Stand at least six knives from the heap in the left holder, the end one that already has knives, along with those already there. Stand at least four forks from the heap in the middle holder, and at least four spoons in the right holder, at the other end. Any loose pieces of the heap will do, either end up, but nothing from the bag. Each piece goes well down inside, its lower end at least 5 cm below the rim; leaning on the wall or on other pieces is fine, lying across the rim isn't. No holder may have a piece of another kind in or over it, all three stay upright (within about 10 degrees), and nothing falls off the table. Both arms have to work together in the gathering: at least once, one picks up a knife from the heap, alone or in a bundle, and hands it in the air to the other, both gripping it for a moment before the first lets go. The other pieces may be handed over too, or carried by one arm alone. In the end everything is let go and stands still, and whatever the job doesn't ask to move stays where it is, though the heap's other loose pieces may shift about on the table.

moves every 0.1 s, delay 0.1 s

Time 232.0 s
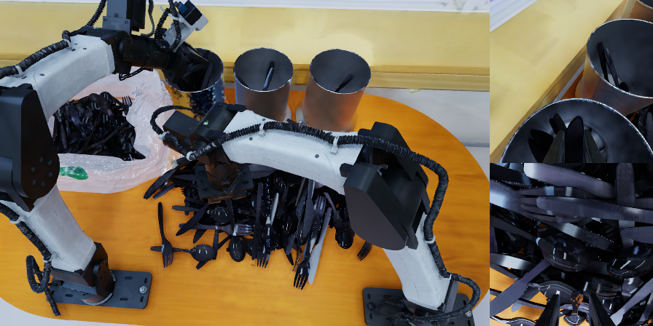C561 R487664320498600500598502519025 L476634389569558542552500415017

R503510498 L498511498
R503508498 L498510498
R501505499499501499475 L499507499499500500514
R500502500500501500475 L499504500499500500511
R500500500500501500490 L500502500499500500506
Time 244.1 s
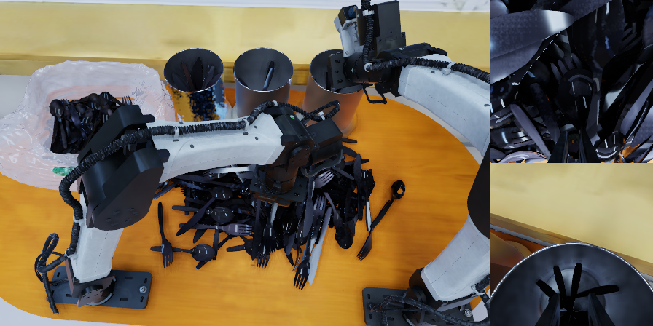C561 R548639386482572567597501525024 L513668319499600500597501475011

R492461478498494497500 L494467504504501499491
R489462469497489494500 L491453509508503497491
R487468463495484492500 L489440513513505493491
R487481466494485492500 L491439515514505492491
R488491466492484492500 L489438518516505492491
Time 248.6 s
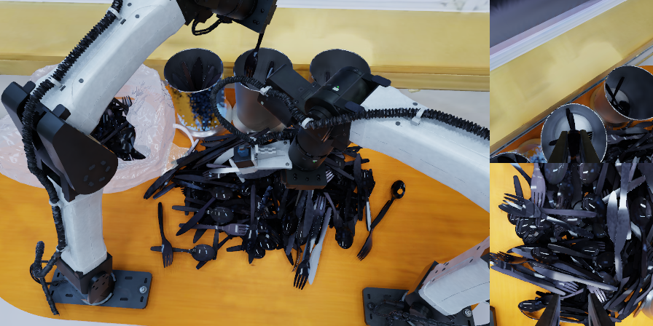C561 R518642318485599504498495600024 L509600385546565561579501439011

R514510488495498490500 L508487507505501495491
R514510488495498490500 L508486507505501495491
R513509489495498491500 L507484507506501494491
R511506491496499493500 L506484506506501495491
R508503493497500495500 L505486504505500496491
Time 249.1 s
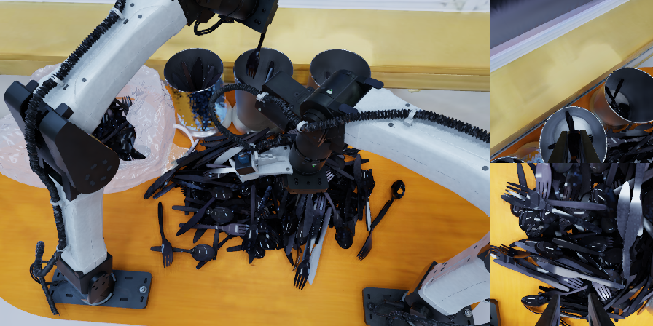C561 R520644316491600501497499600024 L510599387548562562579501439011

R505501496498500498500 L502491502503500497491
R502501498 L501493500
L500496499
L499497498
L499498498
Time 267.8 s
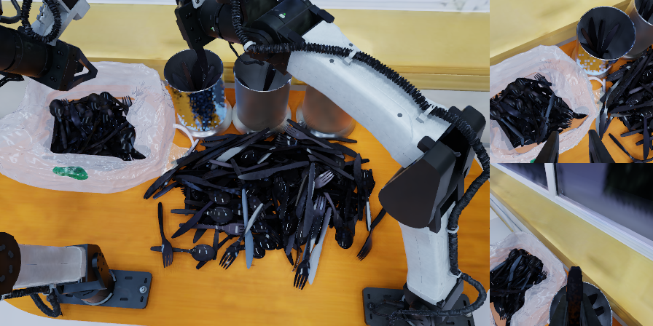C561 R470593378437539568574501568010 L431604354529580552588499452026

R492510520503499502491
R492511522503499502490
R492513523503500502491
R492513523504500502490
R492510521504500502490
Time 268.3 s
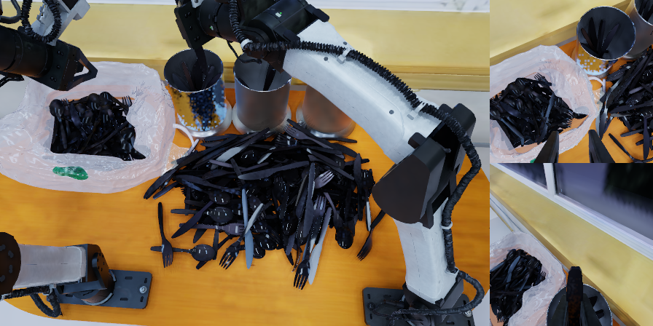C561 R469595380437540567574502568010 L431604354529580552588499452026

R492506519504500503491
R493504519505500503491
R494503518505500503491
R494502517505500503491
R494502517505500503490
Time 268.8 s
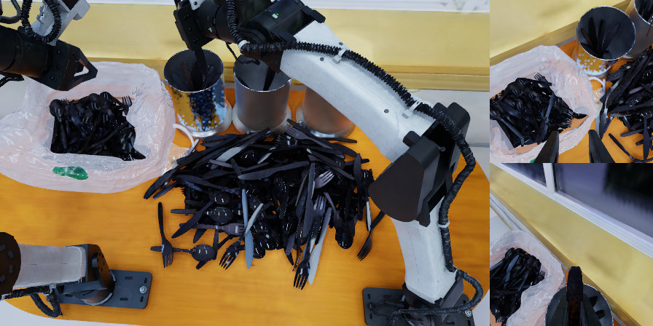C561 R469597381438540567574502568010 L431604354529580552588499452026

R494501516505499503491
R495496511505499503490
R496489505505499503491
R497486501505499503491
R497488500504499503491
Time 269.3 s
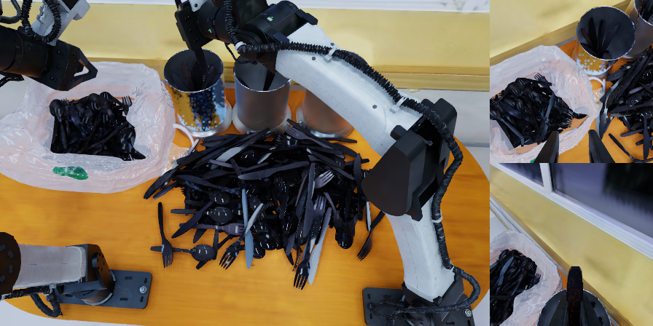C561 R468598385437537568574501568010 L431604354529580552588499452026

R498495499
hold
R501502498
R501503498
R501503498
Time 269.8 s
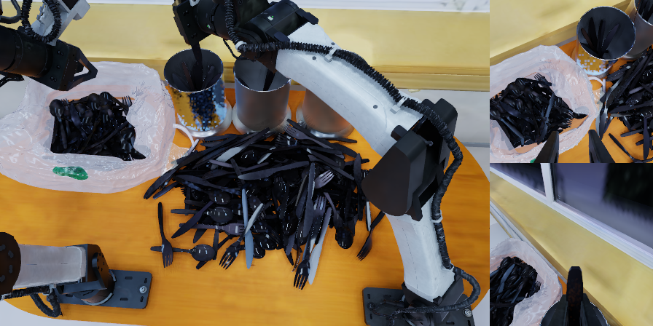C561 R467596386436534569573501568010 L431604354529580552588499452026

R501503498
R501503498
R501503498
R501501498
R501498498
R501496498
R501496498
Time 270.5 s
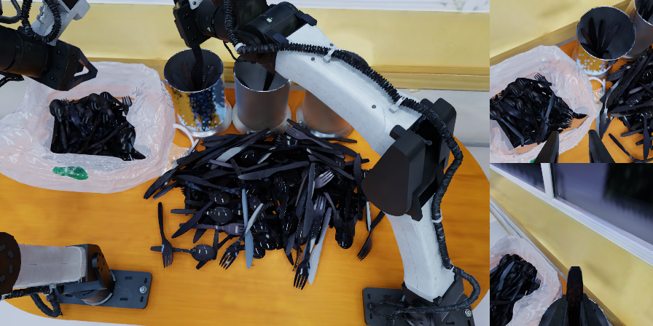C561 R467598386436536568573501568010 L431604354529580552588499452026

R501496498
R501496498
R501496498
R501506499500500500509
R501515499
R500528500
R498533502
R497522503503500503500
R496518504505500504500
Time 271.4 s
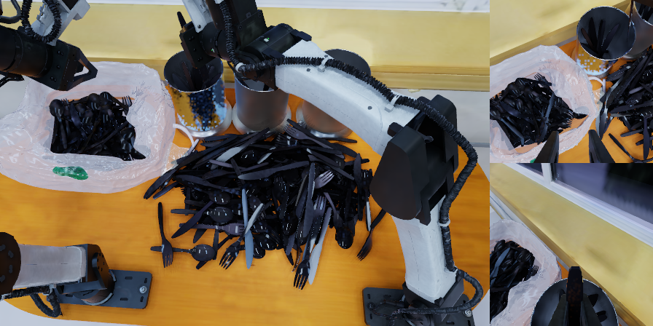C561 R468615384438543566573501568010 L431604354529580552588499452026

R496514504506500506500
R497512504505500505500
R497515504505500505500
R496515504505500505500
R496518504504500504500
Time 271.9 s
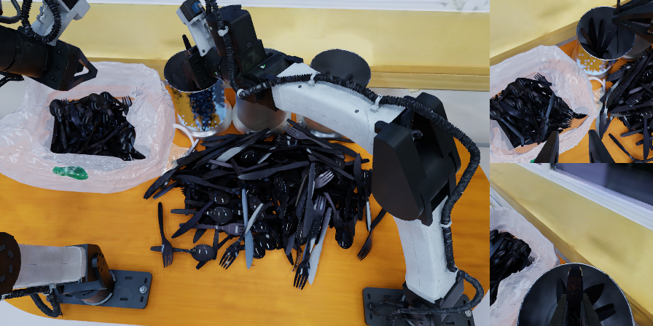C561 R469626384437540567573501568010 L431604354529580552588499452026

R496518504504500504500
R495511505504500504500
R495512505503500503500
R495510504
R496511504
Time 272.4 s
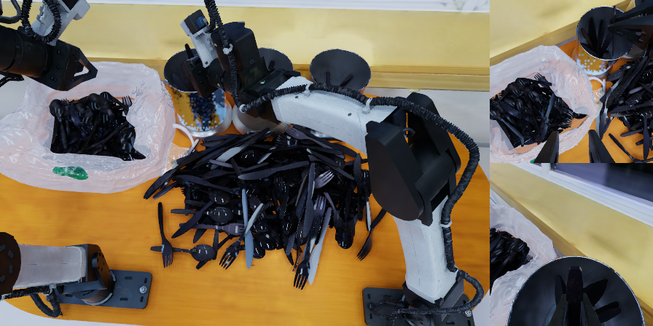C561 R468628384436536568573501568010 L431604354529580552588499452026

R497514503
R497514504
R497514503
R496513503
R497513503
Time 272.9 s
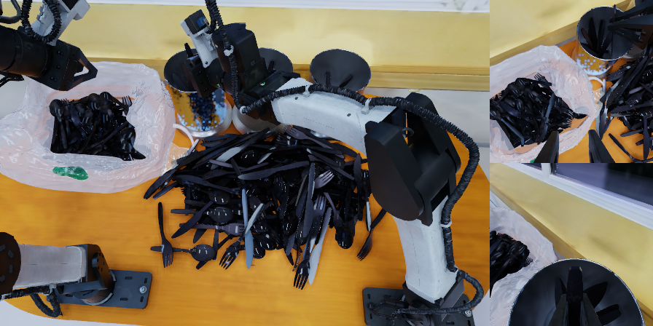C561 R468628385436534569573501568010 L431604354529580552588499452026

R497514503
R498515503498500499516
R498514502498500498516
R499509501499500499510
hold
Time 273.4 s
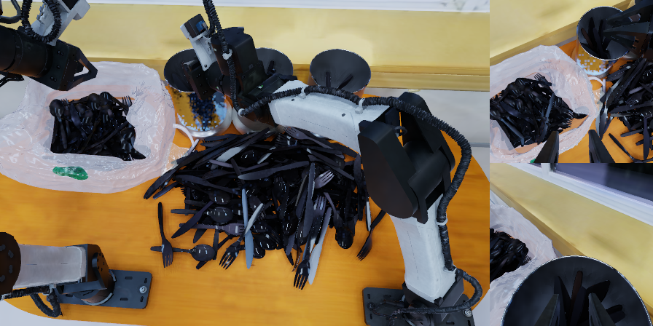C561 R468632385436536568573501568025 L431604354529580552588499452026

hold
hold
R502490499
R503481499
R513466495498502499500
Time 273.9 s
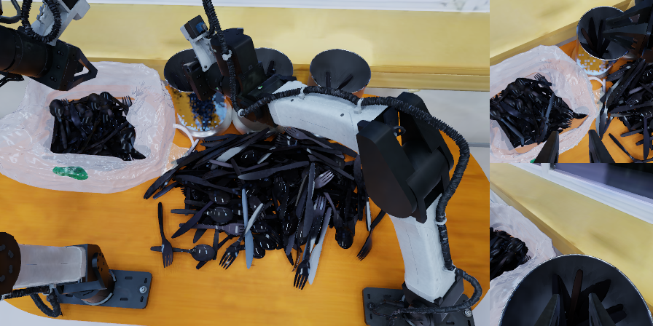C561 R468632385436536568573501568025 L431604354529580552588499452026

R522451492497503499500
R539436488495507498500
R536434490498507500500
R546430489497510500500
R549444489495511499500
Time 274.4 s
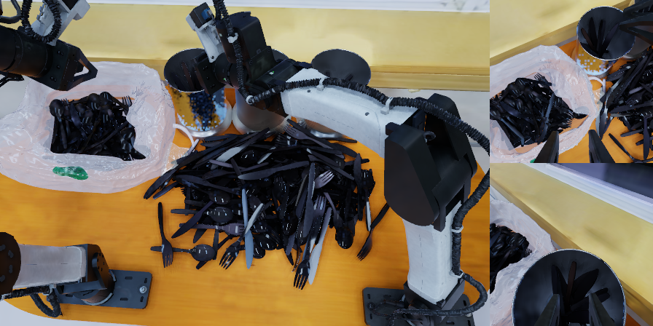C561 R475620382439541567575502567025 L431604354529580552588499452026

R555458487492512497500
R557462487491513496500
R545468489494511498500
R545470488494510498500
R548470486494510497500
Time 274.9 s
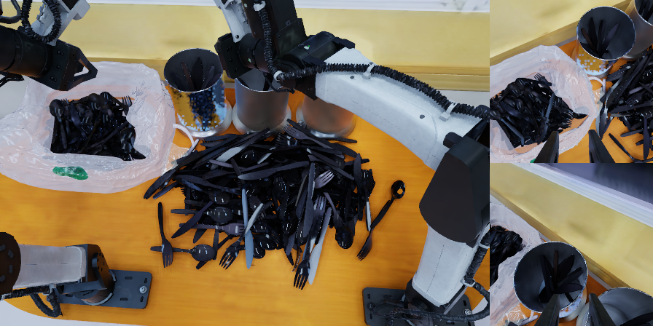C561 R488613378447550568580504560025 L431604354529580552588499452026

R555468484493512497500
R546468486496510498500
R547467485497511498500
R549470483496511498500
R556471482495512497500
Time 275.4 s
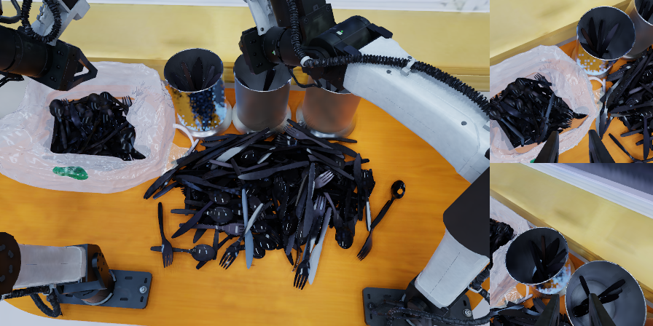C561 R501609374454558567584505553025 L431604354529580552588499452026

R547472485496510498500
R548473483496510498500
R549476481495510497500
R556478478494512497500
R546477481496510498500
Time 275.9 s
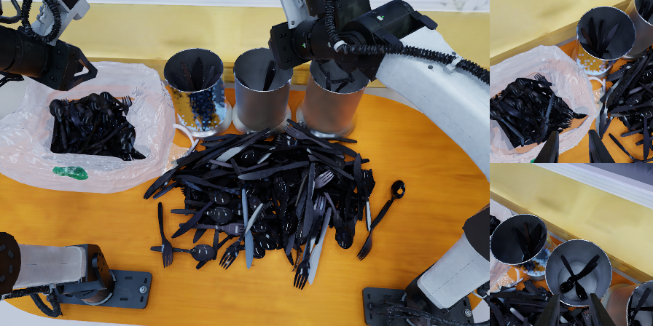C561 R516606371463565566589505545025 L431604354529580552588499452026

R546477479497510498500
R548480478496510497500
R556482476494511496500
R547483479496509497500
R545484477496508497500
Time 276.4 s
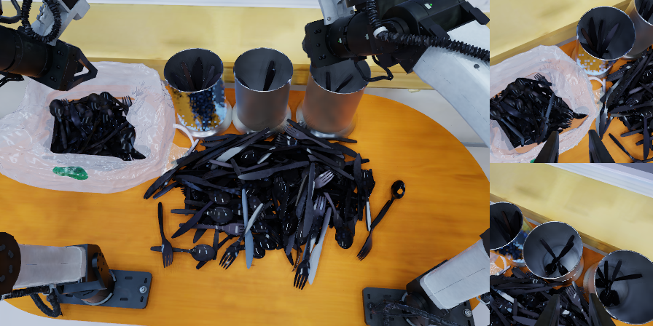C561 R531604368472570565593505536025 L431604354529580552588499452026

R546487475495508497500
R551489474494508496500
R542489476496507497500
R535492475496505496500
R529495475496503497500
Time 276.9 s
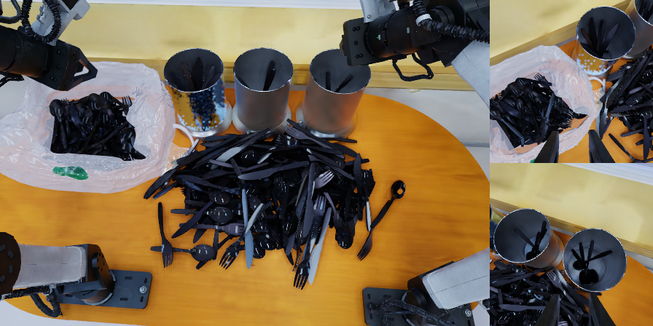C561 R544603364480574564596504526025 L431604354529580552588499452026

R530498476495503496500
R529500477495503497500
R524501477495502497500
R518500479496501497500
R515499480497500498500
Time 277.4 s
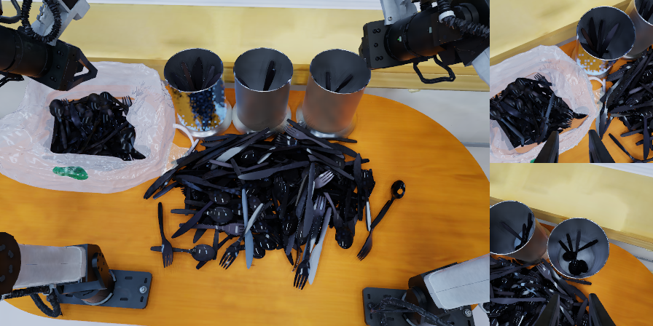C561 R552604362484577562598503522025 L431604354529580552588499452026

R514499480497500498500
R516499480497501498500
R516499480497501498500
R516500480497501498500
R514499481497501498500
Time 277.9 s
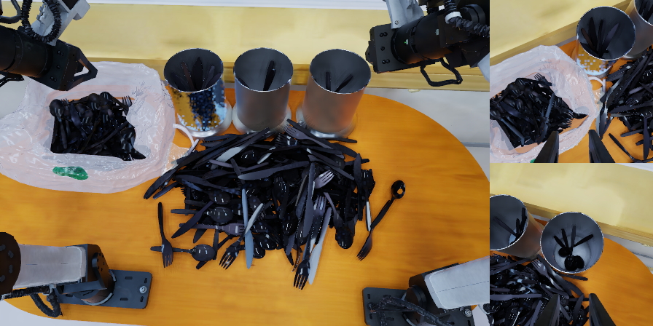C561 R555605361486578561598502521025 L431604354529580552588499452026

R511497481
R509496482
R508496483
R508495483
R508495483
